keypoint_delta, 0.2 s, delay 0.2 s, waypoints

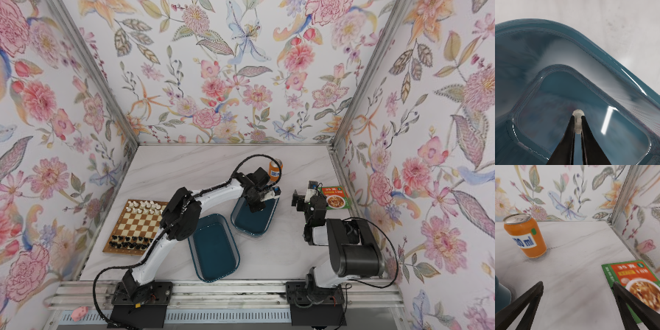R 267 793 490, 10 34 94, 100 -4 -9, 95. L 66 857 455, 35 93 8, 26 -1 -97, 10. Camera 882, 1 77 63, 100 -1 0

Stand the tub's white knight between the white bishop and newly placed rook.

R500500500500499500500500500 L498471499503498507505498498
